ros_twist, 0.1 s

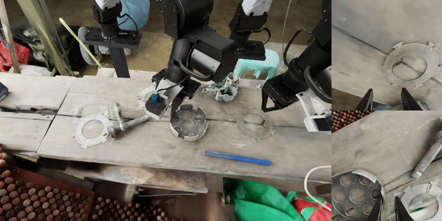R 317 29 43, 30 -14 -94, -38 -92 2, 21. L 272 295 50, -5 -1 -100, 54 -84 -1, 42. Camera 574 52 430, -54 -7 -84, -13 99 0

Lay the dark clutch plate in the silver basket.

right_twist: {linear: {x: -0.021, y: -0.057, z: 0.067}, angular: {x: -0.05, y: 0.21, z: 0.83}}
right_gripper: {position: 0.022}
left_twist: {linear: {x: 0.003, y: 0.004, z: -0.015}, angular: {x: -0.02, y: 0.02, z: 0.00}}
left_gripper: {position: 0.042}
